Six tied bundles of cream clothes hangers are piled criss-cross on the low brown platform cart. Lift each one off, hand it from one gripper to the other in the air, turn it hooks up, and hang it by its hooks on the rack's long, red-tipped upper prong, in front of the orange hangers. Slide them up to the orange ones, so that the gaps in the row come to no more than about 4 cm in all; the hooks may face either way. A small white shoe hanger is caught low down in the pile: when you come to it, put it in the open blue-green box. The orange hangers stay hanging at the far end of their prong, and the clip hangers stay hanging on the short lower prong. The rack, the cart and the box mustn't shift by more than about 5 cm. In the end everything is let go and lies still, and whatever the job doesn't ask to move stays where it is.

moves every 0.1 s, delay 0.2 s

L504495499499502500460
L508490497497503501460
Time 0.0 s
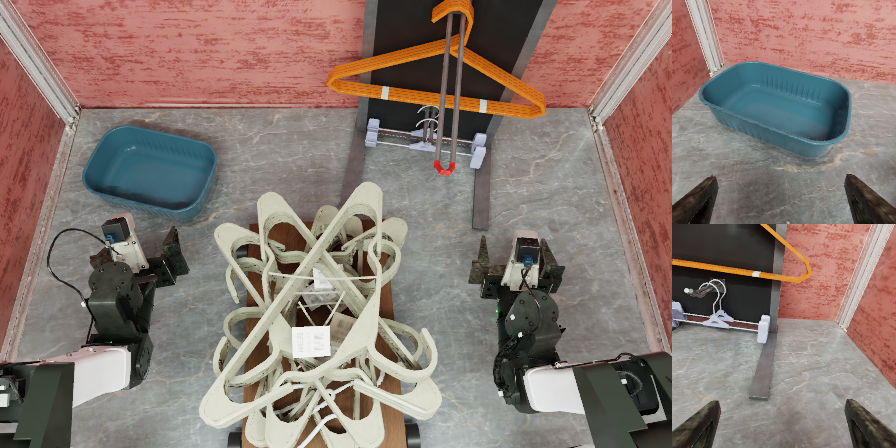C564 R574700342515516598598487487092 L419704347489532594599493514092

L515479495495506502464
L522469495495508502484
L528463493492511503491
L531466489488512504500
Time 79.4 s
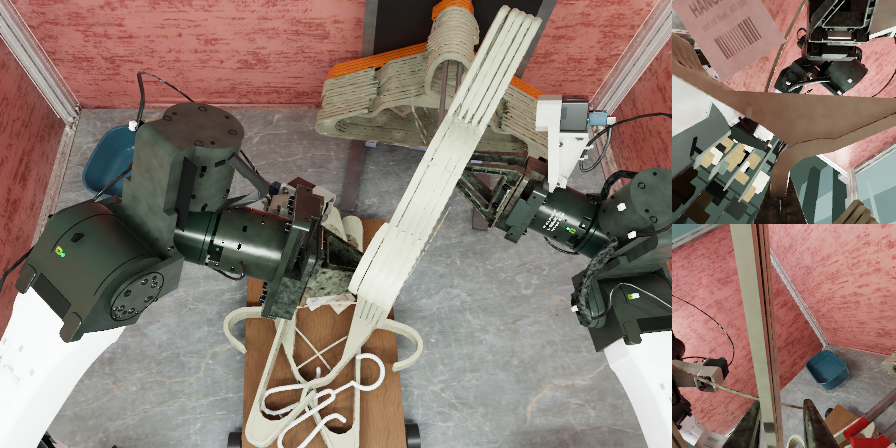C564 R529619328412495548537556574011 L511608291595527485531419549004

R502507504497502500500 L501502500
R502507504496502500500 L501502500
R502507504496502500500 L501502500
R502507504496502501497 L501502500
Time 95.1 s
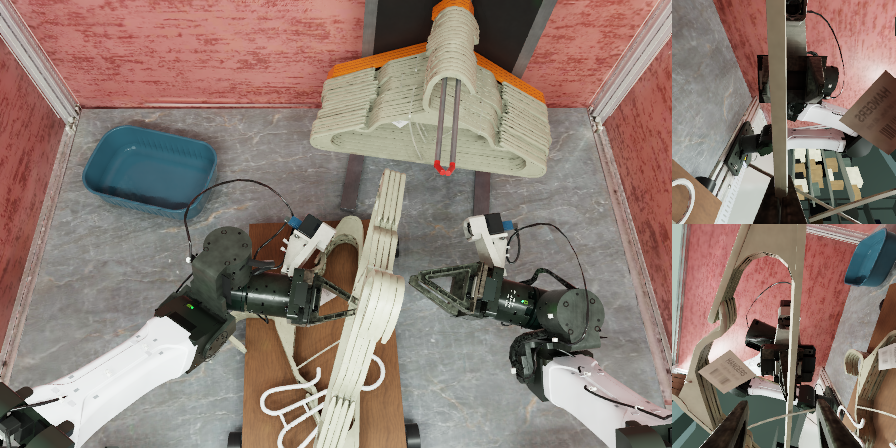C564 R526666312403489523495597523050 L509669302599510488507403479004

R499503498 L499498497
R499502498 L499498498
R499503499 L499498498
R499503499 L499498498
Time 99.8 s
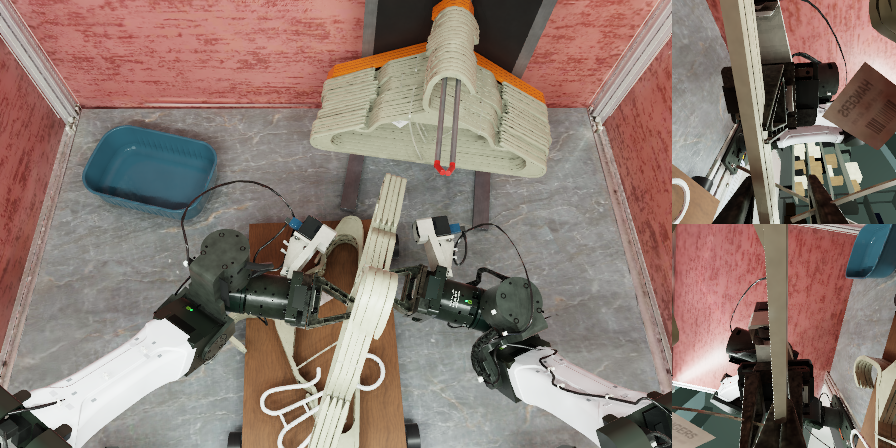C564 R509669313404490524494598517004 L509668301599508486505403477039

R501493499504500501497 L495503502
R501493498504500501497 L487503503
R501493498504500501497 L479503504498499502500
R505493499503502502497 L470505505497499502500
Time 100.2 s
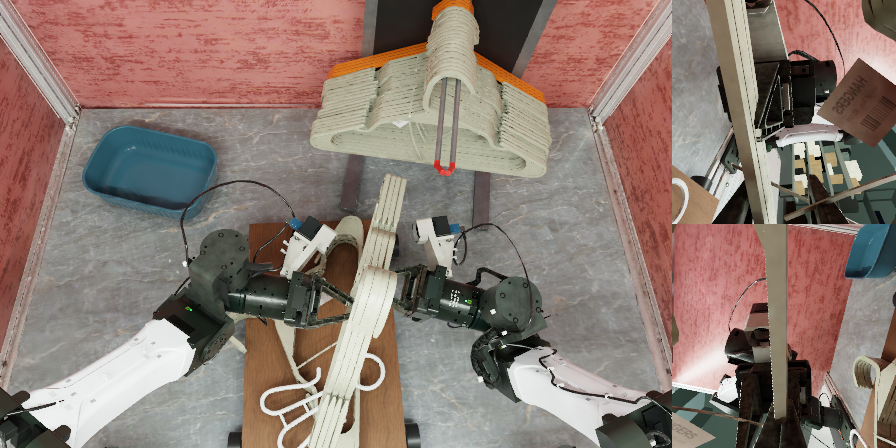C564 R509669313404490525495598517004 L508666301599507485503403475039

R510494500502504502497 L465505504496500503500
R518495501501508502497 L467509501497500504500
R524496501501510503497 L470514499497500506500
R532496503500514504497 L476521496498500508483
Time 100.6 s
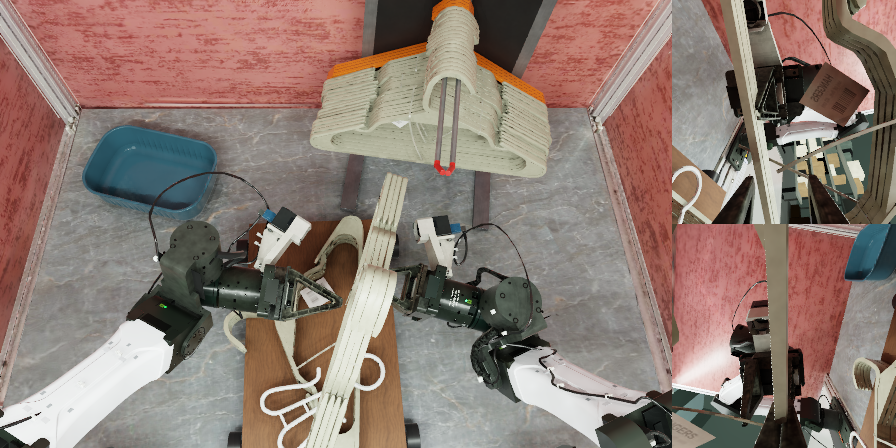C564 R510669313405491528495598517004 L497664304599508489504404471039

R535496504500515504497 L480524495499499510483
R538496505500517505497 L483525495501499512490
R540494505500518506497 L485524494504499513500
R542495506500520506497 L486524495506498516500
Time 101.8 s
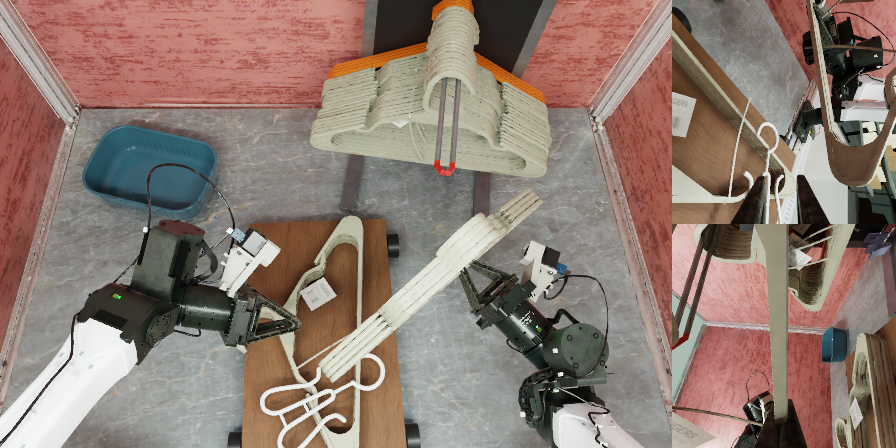C564 R546674324440490579495599509004 L486679299588547496537425444023

R541503516497527502497 L495524483509505528500
R539500515497527502497 L497524483509505529500
R538496516498528501497 L497523484509505529500
R534491516498527500497 L499522485509505529500
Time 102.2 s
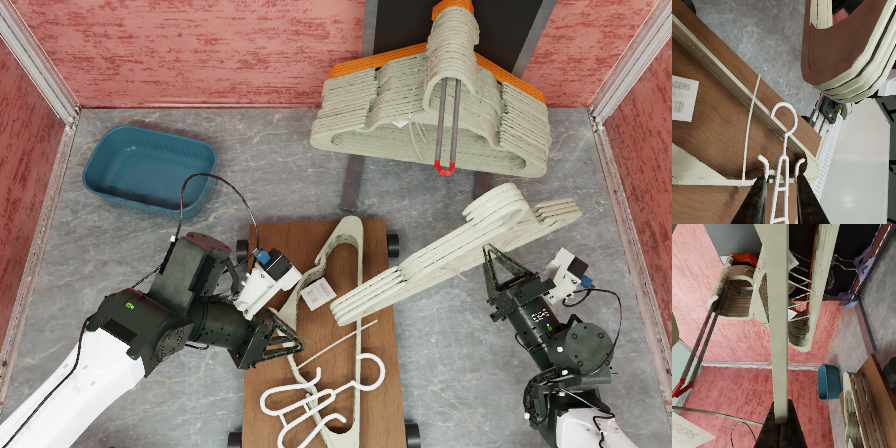C564 R557677329462496592495600503004 L488684293575566497546443432023

R531484516499527499497 L500523487509504530500
R527478514501525498497 L502525489508503530500
R525477512501525498497 L502528490508503530500
R521478510500522499497 L500528492507501529500
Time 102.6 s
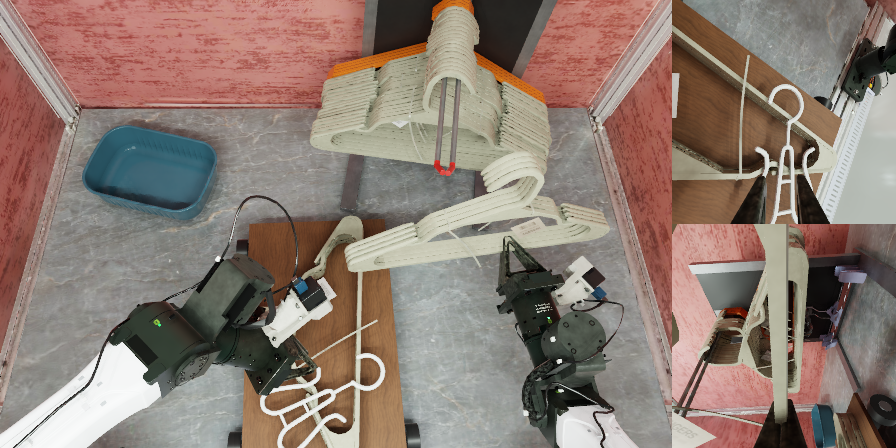C564 R566679334487504599496600495004 L492686287560580499547464419023

R518478508501519499497 L499524494507500527500
R515478505502515500497 L496520497505498522500
R511479503503512500497 L494517498504497519500
R507480503504509501497 L493516498503497518500
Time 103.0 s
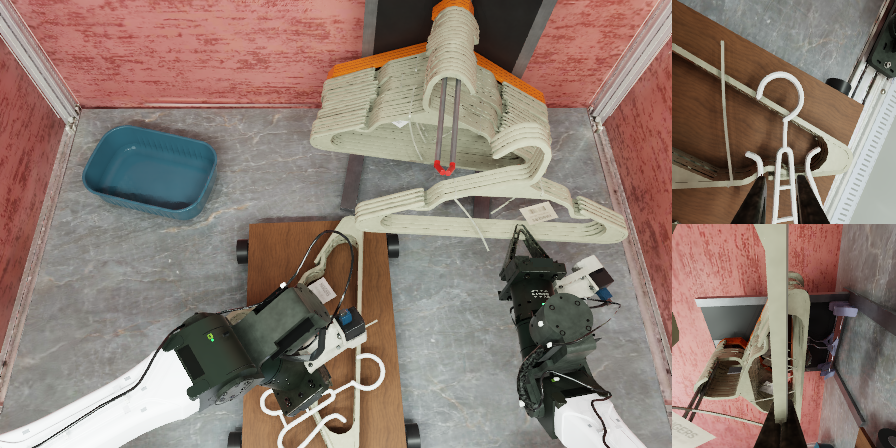C564 R570677337506509599498600491004 L497691283543590504546482413023

R505478503505507501497 L494514497503498517500
R504477503505506502497 L495514497502498515500
R503478502506504502497 L494514497502498515500
R501480502506502502497 L494514498502498515500
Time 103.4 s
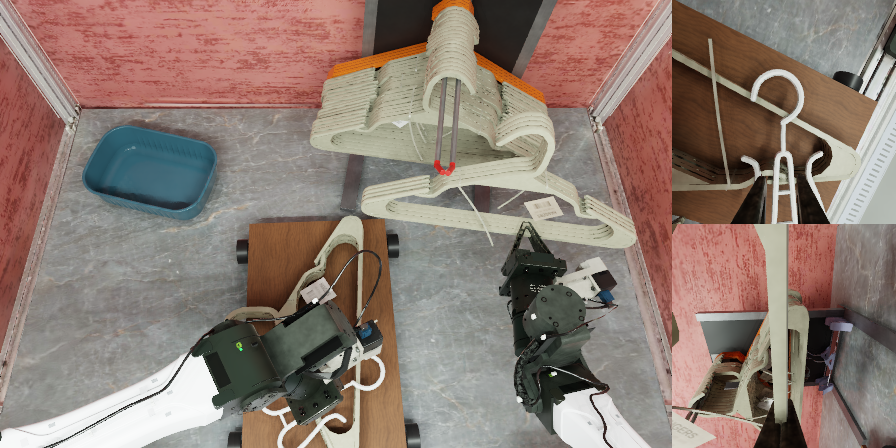C564 R572677338514512598499599488004 L499693281536593507545490411023

R501481501507501502497 L494513498502498514500
R500481501507500503497 L492511499501497512500
R499480502507499503497 L489510500500496511500
R498480502507499503497 L489509501499496510500
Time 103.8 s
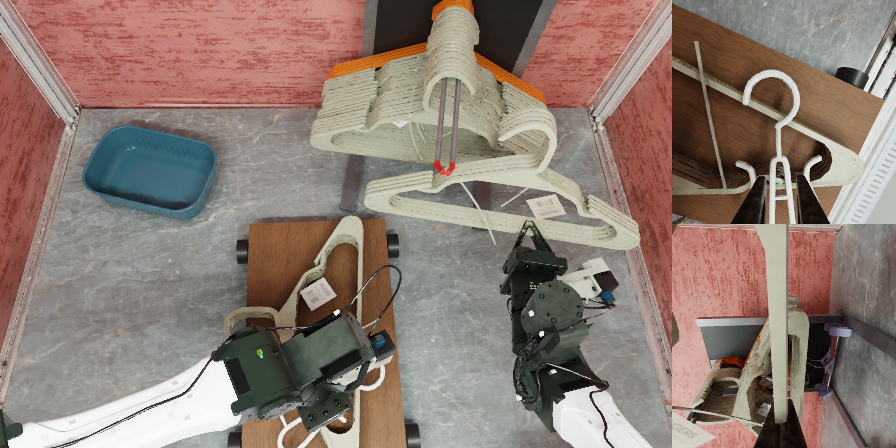C564 R572677338517512598499599488004 L500695281530595509543495410023

R498480502508499503497 L490509500499496509500
R498479502508499503497 L490509499499496509500
R498479502508499503497 L490509499499496509500
R498478502508499503497 L490509499498496509500
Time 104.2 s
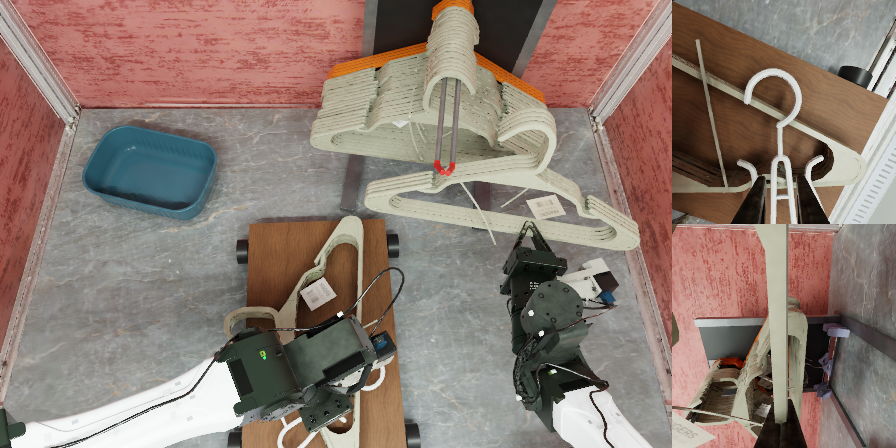C564 R572677338517513598499599487004 L500695281530595510544496410023

R498478502508499503497 L490509500498496509500
R498478502508499503497 L490509500498497508500
R498478502508499503497 L490509500498497508500
R498478502508499503497 L490509500498497508500
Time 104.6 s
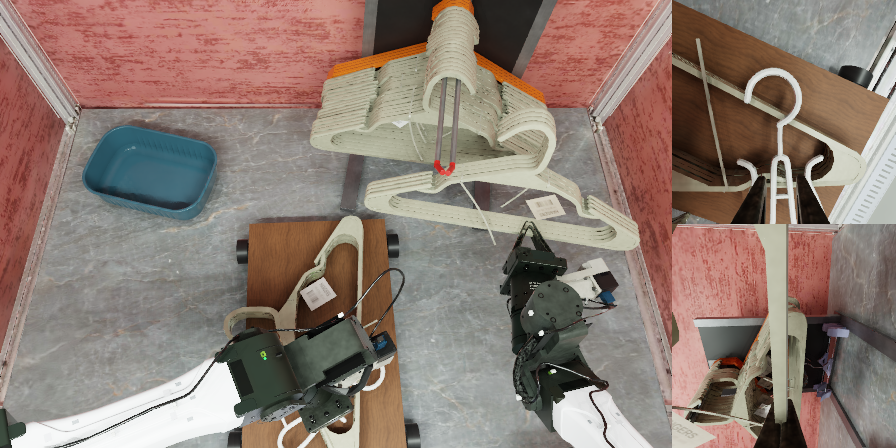C564 R572677338517513598499599487004 L500695281529595510544496410023

R498479501508499503497 L490509499498497508500
R499483501507499503497 L490509499498497508500
R499487500506499502497 L490509499498497508500
R499489500505499501497 L490509500498496508500
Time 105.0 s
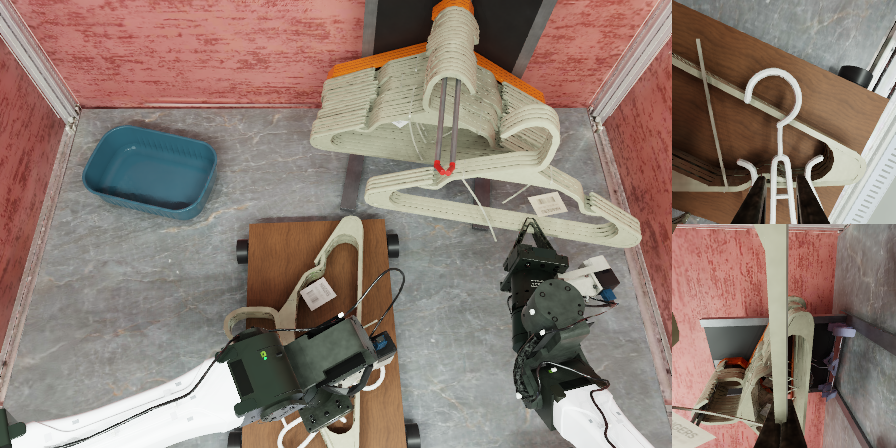C564 R572674338517510598498599490004 L500695281529595510544496410023

R499490499504499501497 L490509500498497508500
R499492499503499501497 L491508500499497508500
R499493499503499501497 L492506500499497507500
R499493499503499501497 L493506501499497506500
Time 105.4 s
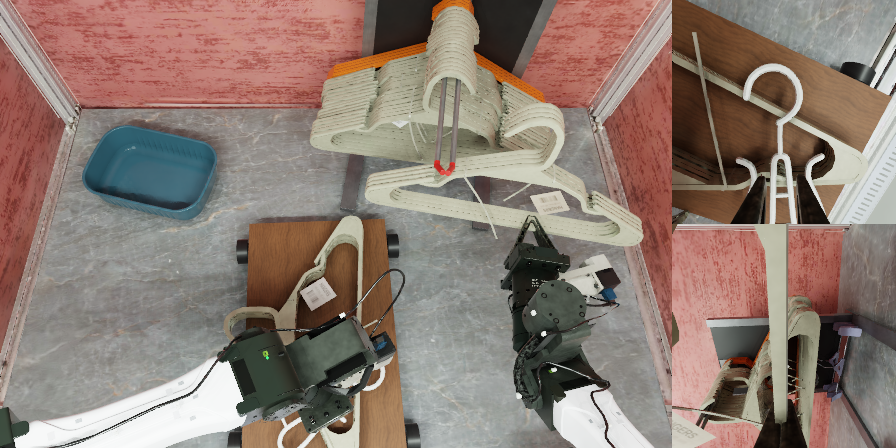C564 R572674338517509598498600491004 L499695280527596509544496411023

R499493499503499501497 L493506500499497506500
R499493499503499501497 L494506500499497506500
R499493499503499501497 L494506500499497506500
R499493500 L493506500500497506500
R499495500 L493505500500498505500
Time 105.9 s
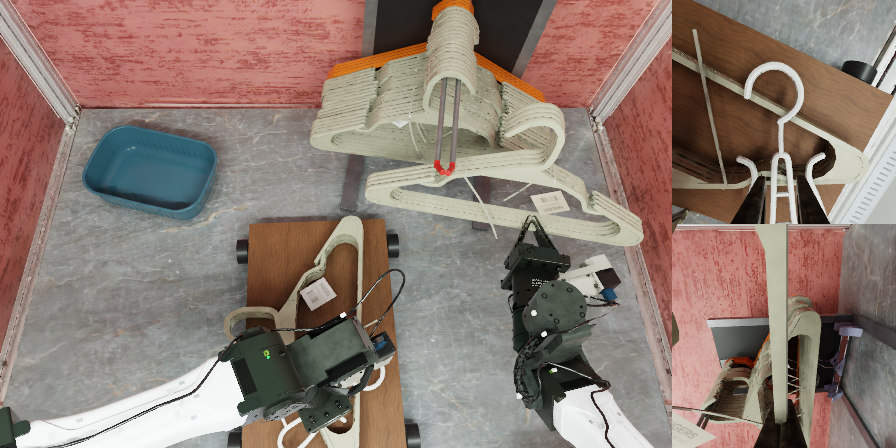C564 R572673338517508598497600492004 L499696281527596509545496411023

R499498500 L493505500500498505500
L493505500499498505500
L493505500499498505500
L494505500499498505500
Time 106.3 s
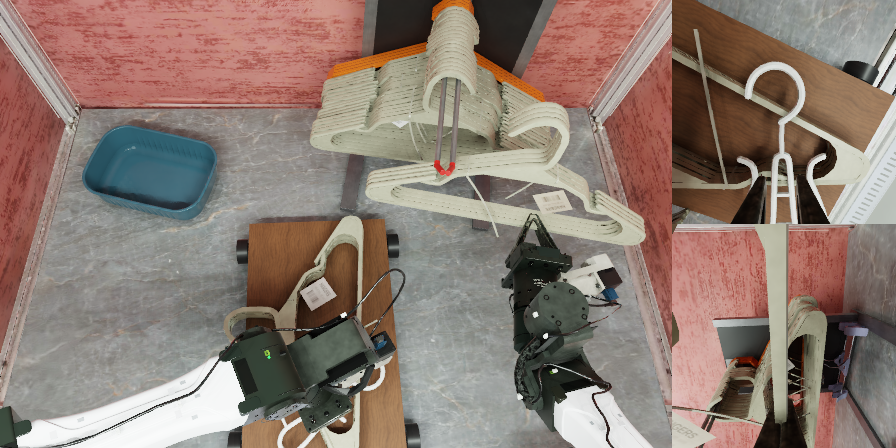C564 R572672338517506598497600494004 L499696281527596510545496411023

R494502503 L496509501501498507500
R488503507 L498513502503498508500
R477507513500498499497 L501519503505498509500
R472510518 L504523504507498509500
R472510519 L504524506506498508500
R474508519501502499497 L501525507505497507500
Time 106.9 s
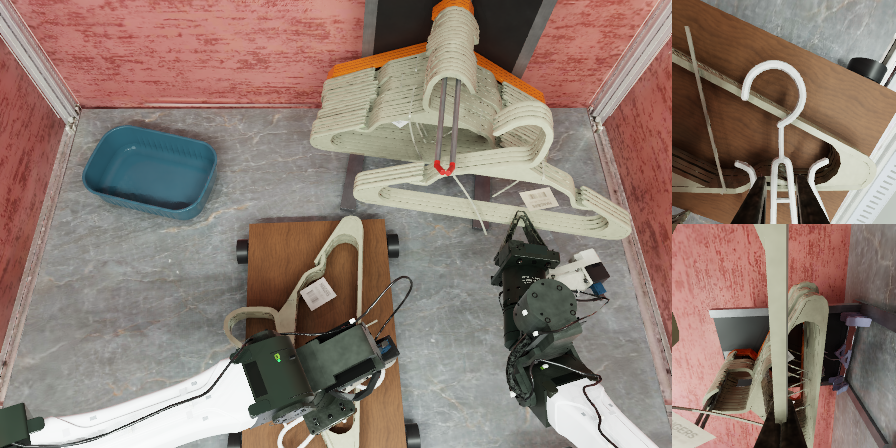C564 R565674341512507599497600493004 L500699281523597512544501410023

R479506518502503499497 L498526507503497506500
R482506518502504499497 L496527506502497505500
R484509520502504499497 L496526504501498505500
R485511521502504499497 L496524504501498505500
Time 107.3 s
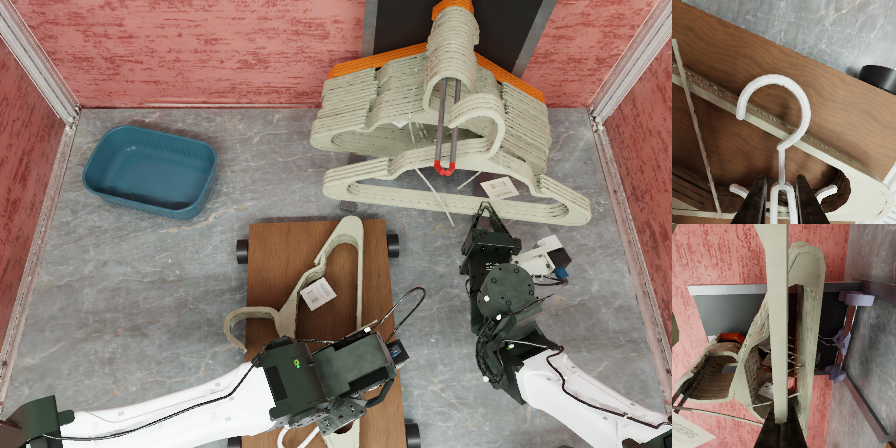C564 R555677347510507599498600493004 L502703282521596516544505410023

R493515526502504499497 L495519504501498505477
R500516530502503499497 L494515503500498505477
R505514530501503499497 L492513502500498506492
R506512528 L492512502500498506500
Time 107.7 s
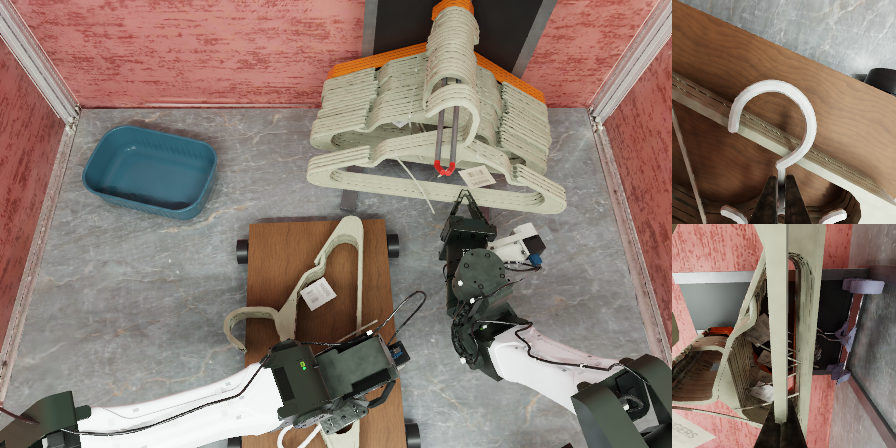C564 R549681355511505599497600495004 L503706283522596516544505411005

R504510524 L492512501500498506500
R502510522 L492513501500498506500
R500514519499499499497 L492508501500498506496
R500516518 L491504501500498506496
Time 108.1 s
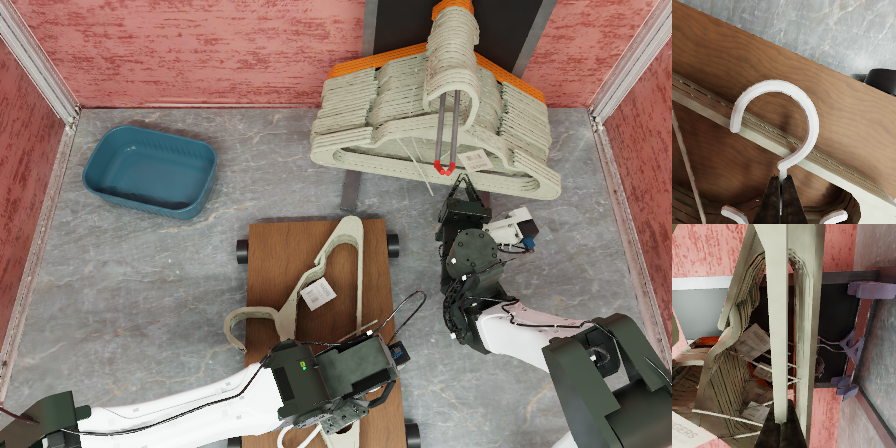C564 R551682364514503599496600497004 L503706283522596516544505411005

R499520512 L490495501500498506496
R499523507498500499497 L490486500500498506496
R499523503 L489474500500498505496
R499522502 L488466499501498505496
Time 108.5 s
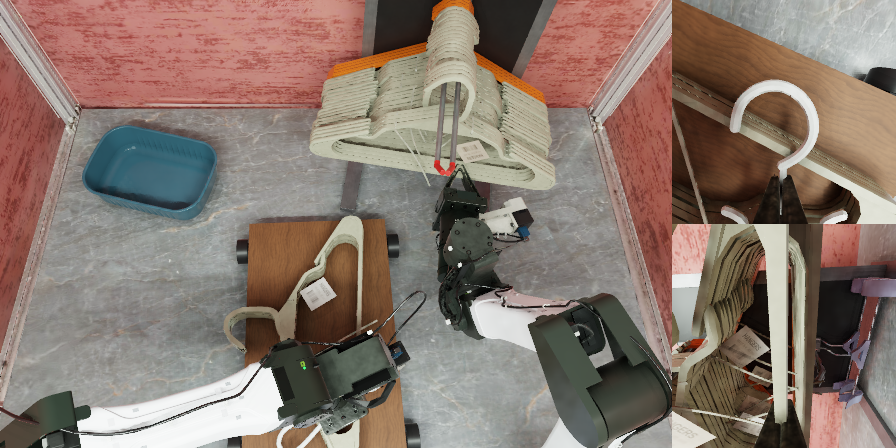C564 R551685368513503599496600498004 L503705282521596516544505410005

R500517501498500500540 L482465503501498505496
R501513500498500500540 L477466507501499506496
R501512500498500499539 L471471514501500506496
R501518500495500498514 L468476519501501507496
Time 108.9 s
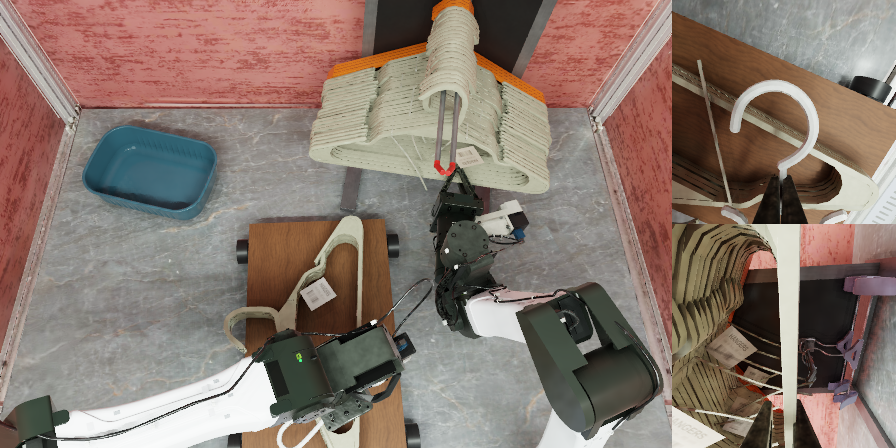C564 R550686369513500599494600501042 L504694283523596517544505410005

R501522496493500497507 L464481525502503506496
R500525492491500496500 L465483527502505506496
R499525485491500496500 L464486530502506505496
R500526478491501495500 L466487531502507504496
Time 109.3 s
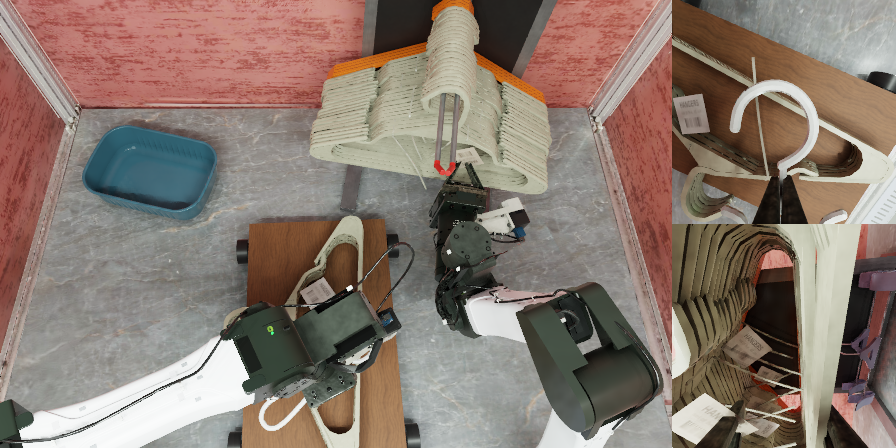C564 R550684369513497599492600504055 L496687292521596520544509411005

R500525478491501495500 L474491521501507504496
R501524475492501495500 L475492520501508503496
R503524472491502495500 L475493523501508503496
R503525471491502495500 L477494521501507502496
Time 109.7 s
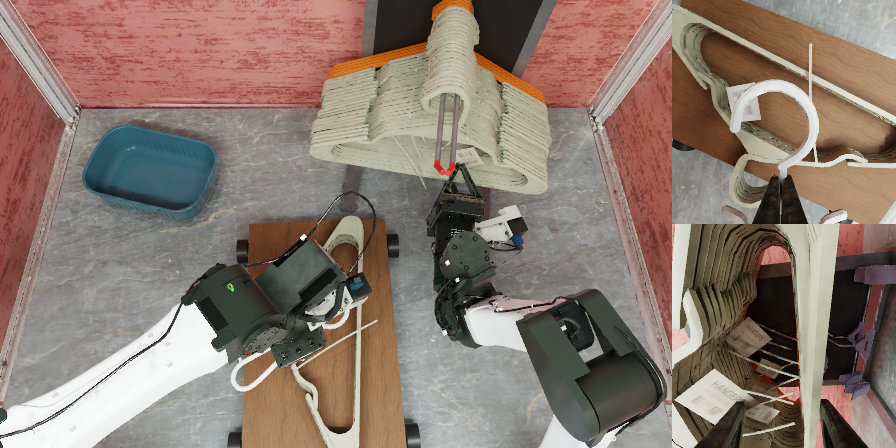C564 R548684364512497599491600504055 L488685303520596522540512409005

R503519472492501493494 L474495526502506502496
R503515473492500491494 L475497526502508502496
R504515475492499490500 L476497527502508502496
R503512476492497487500 L476497531502507501496
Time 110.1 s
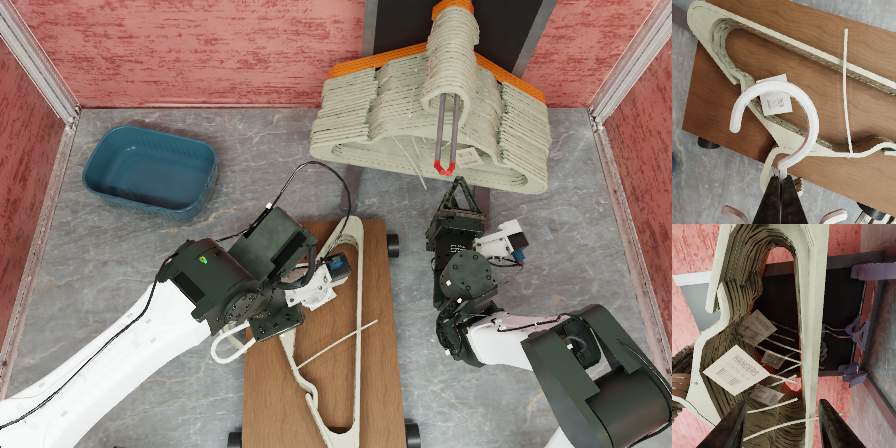C564 R548682356511496599491599505050 L480684311520595523536514408005

R502512477492496485500 L478500532502508501496
R500513478492495484500 L479504532501508501496
R497512479492492482500 L478507533501509501496
R496513481491491480500 L478507533502509501496
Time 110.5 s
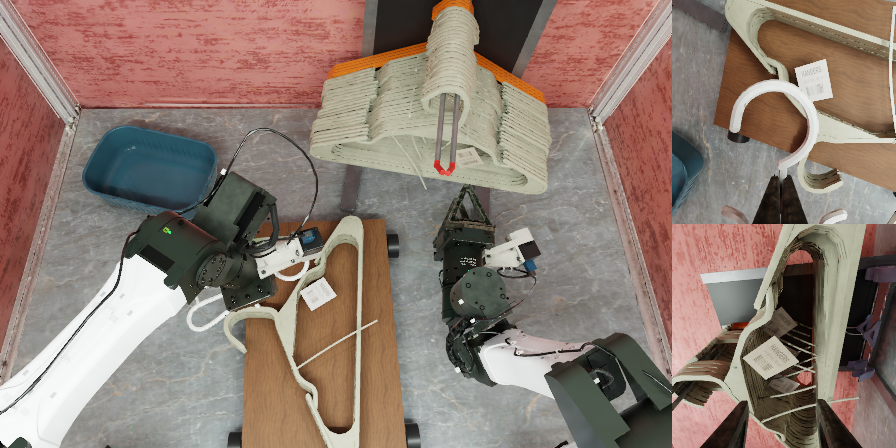C564 R549675350509490599494599510050 L471682322521594526532518407005

R495514482491490479500 L478506533502509500496
R494513484492489477500 L478506534502509500496
R493515485491489476500 L478507535502509500496
R494517486491489476500 L478508534502509500496
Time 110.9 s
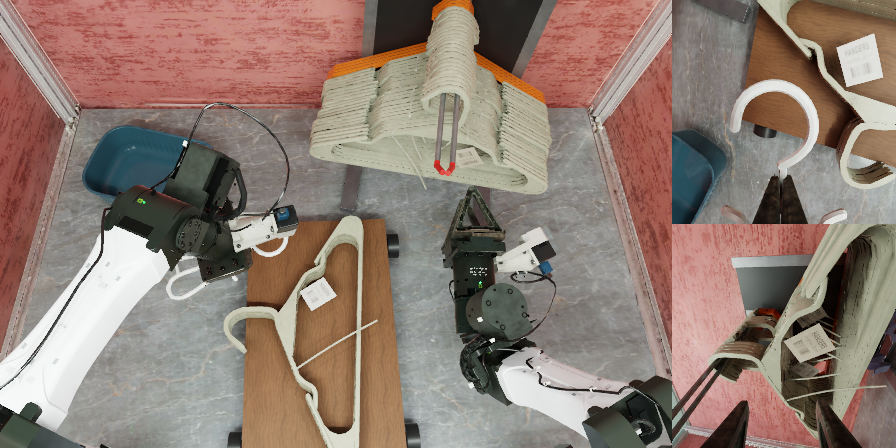C564 R548665344499483599501599517050 L462683333522593528527522406005

R493516487491489475500 L477509534502508499496
R492517488491488475500 L477509534502508499496
R491520490491488475500 L478509533502508499496
R489519491491488475500 L478510533502509499496
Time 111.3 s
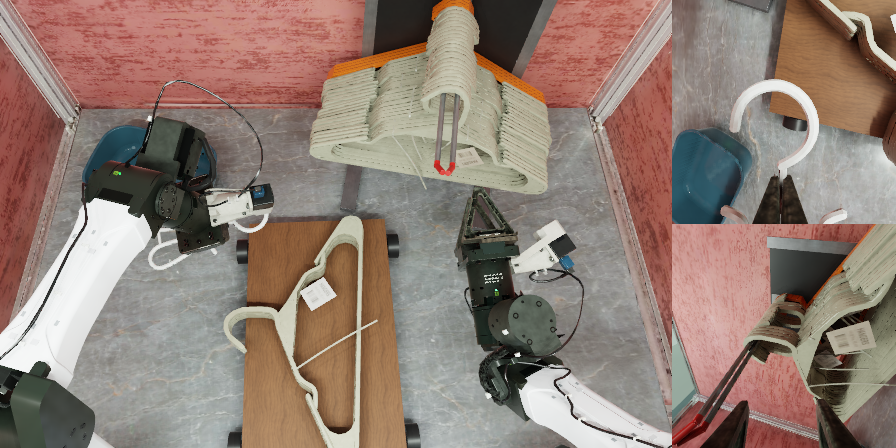C564 R548655338488477597512596525050 L454685344524592531522526406005

R488517492492487474500 L477511533502509499496
R487515494492487475500 L477511531502508498496
R488508494494487476500 L477512531502508498496
R486506494494486476500 L477513531502508498496
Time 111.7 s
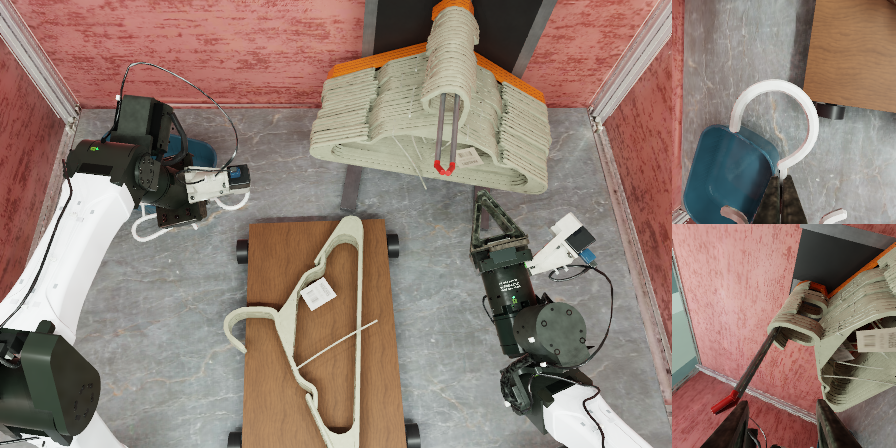C564 R547648334475475593525592531050 L445686356525591534516530406005

R487509495493487478500 L480513528502508498496
R486508495494487477500 L478514528501507498496
R486507495494486477500 L477515528501508497496
R487511497493488479500 L481514524501507497496
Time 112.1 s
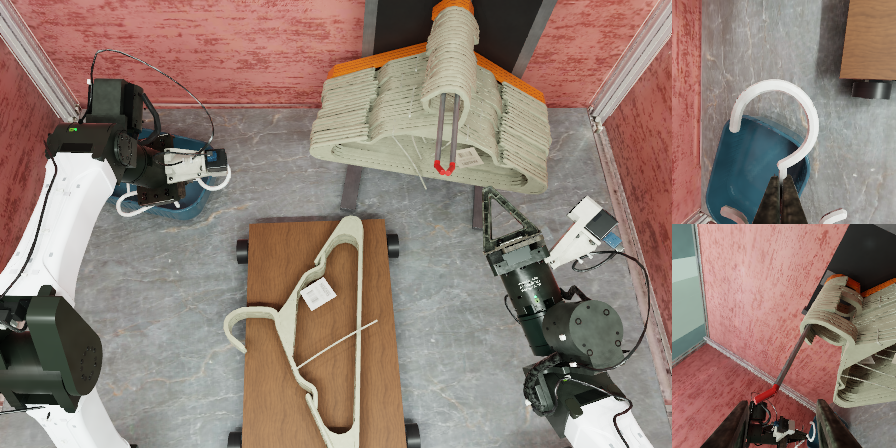C564 R546638330461472588534584541050 L437688366528589537511535407005

R487507496494486478500 L479517522500507497496
R485505495495485477500 L479518522500507497496
R488512499493488480500 L485516517499506497496
R487509498494487480500 L484519514498505497496
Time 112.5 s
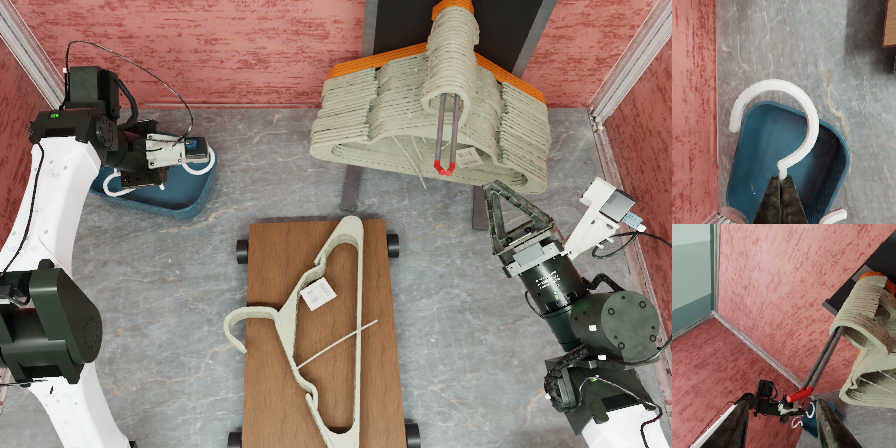C564 R544628327448474581543575551050 L429690376530586541506541409005

R487509498494485479500 L484520513498505496496
R488503499496484478500 L483519517499506496496
R488503499497484478500 L482521515498505496496
R489515502494487483500 L489520506496504496496
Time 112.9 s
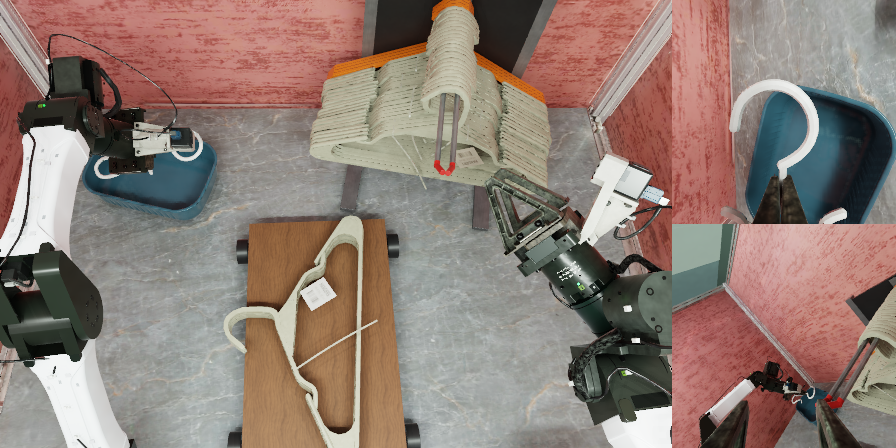C564 R542618324435478572548562562050 L422692384532584545502546411005

R490521503492488484500 L494519500495503496496
R492522505491489486500 L498517497495503496496
R494518506492490487500 L498515499495502496496
R495517506493491488500 L498516498495501496496
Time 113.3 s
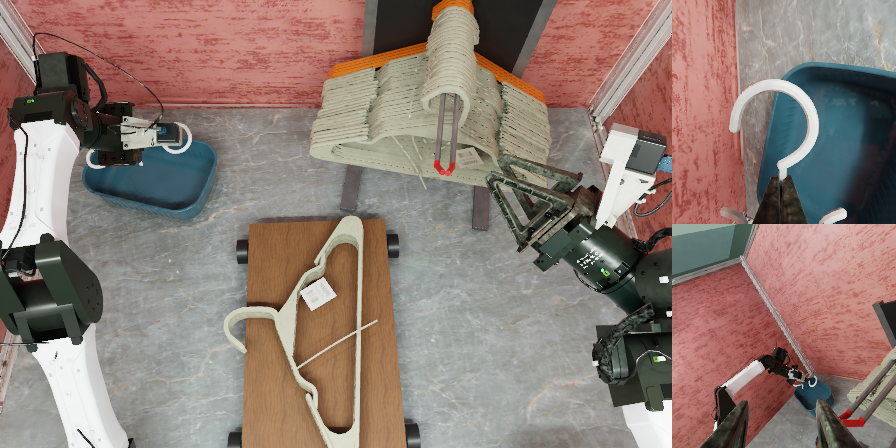C564 R539612322424484563548550572050 L418693388533583546499549413005

R496520506492492490500 L499517496494501496496
R497521507491493491500 L501517493493501496496
R498522508491494492500 L502517493493500496496
R498521508491495493500 L501517493493500496496
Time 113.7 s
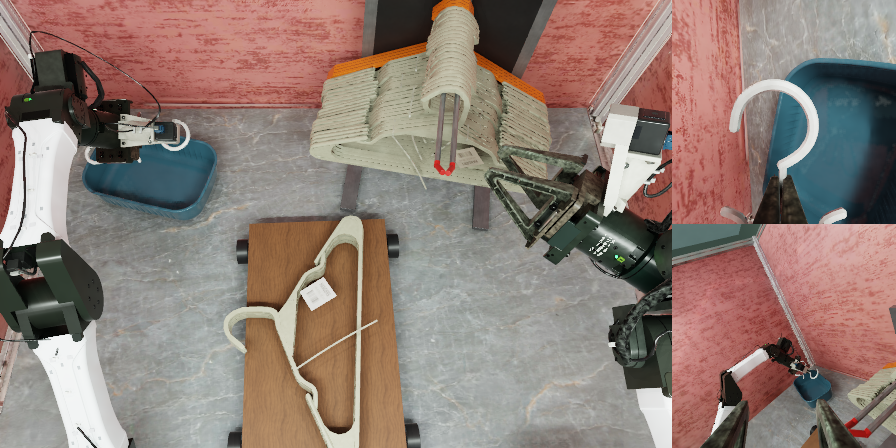C564 R538608321418488556547542578050 L417693389534582546498550413005

R499520508492495493500 L501516493493500496496
R500521509491496494500 L501516493493500496496
R500523510490497495500 L501516493493500496496
R500526511489498497500 L501516494493500496496
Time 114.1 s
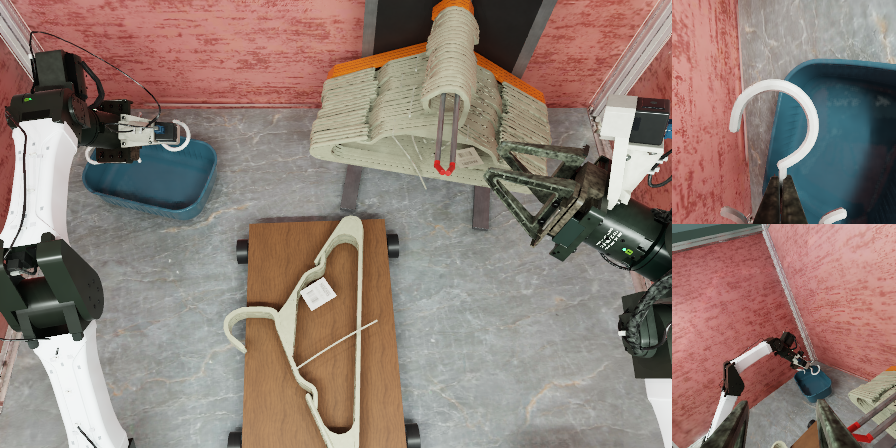C564 R538606320415491551545537581050 L417693389534582546497550413005

R501527511488499498500 L501516494493499496496
R502526511488500499500 L501516494493499496496
R502526512488501499500 L501517493493499496496
R502526512488501499500 L501517493493499496496
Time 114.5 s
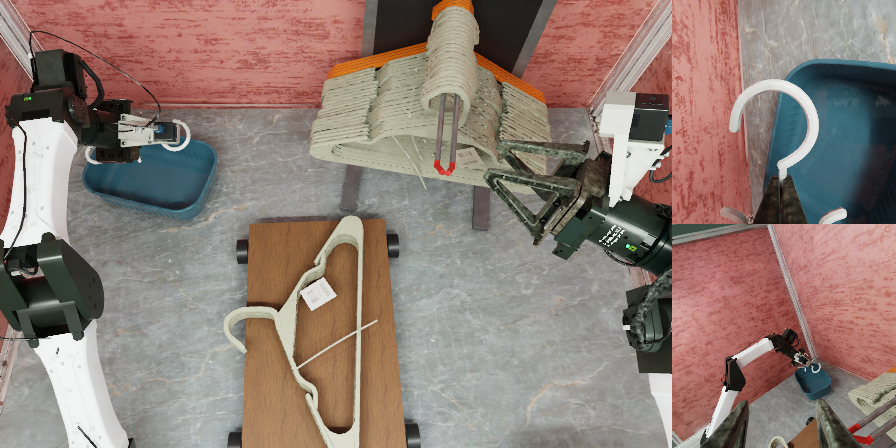C564 R537606319413493550544535582050 L417693389534582546497550413005

R502525512488501499500 L501517493493499496496
R502525512488501499500 L501517493493499496496
R502525512488501499500 L501517493493499496496
R502525512489501499500 L501516493493499496496
R502525512489501499500 L500515494494499497496
R502525512489501499500 L501509496496499498496
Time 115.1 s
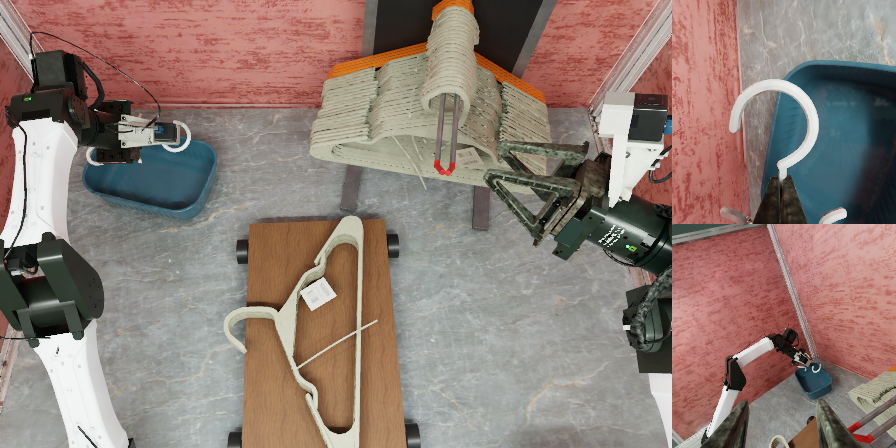C564 R537606319413493550544536582050 L417695388536583544498548412004

R502525512489501499500 L501503498
R502525512489501499500 L501502498
R502525512489501499500 L501502498
R502524511489501499500 L501502498
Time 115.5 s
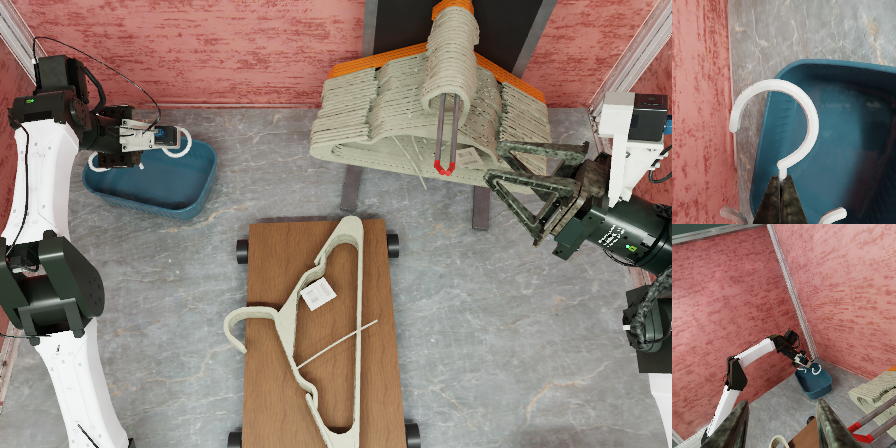C564 R537606320413493550544536582050 L417697388536583542499546411004

R502521509490501499500 L501502498
R501515506493500500500 L501502498
R501511503495500500500 L501502498
R501509503496500500500 L501502498
